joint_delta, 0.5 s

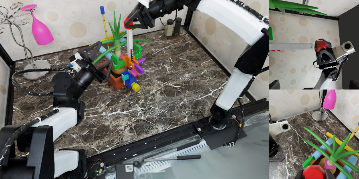R joints 31 91 105 -49 -27 -18, 331 -19 374, 40 76 -51, 89 -46 1, 32. L joints -23 65 21 66 34 -111, 267 97 307, 51 -81 30, -3 33 94, 94. Camera -237 166 730, 59 -21 -78, -34 -94 0

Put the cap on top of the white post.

R496504502492490496468 L500500500500500500501
